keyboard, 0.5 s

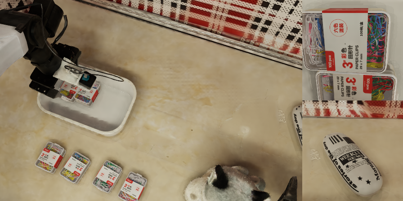R 346 677 91, 39 22 90, 92 -5 -39, 90. L -232 711 385, 12 99 6, -43 11 -90, 85. Camera 787, -1 91 41, 100 1 0

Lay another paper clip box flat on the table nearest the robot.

L> a2 f43 s10
